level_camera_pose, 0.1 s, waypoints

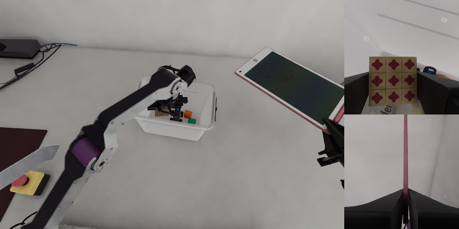R 386 358 191, -22 0 98, -1 100 0, 6. L -41 554 370, -19 92 35, 98 14 17, 58. Camera 635, 0 86 51, 100 0 0
R597590298478500598499600500006 L490639343481592535598514517058

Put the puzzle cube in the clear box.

R597590298478500598500600500000 L489642343479591535597516518016
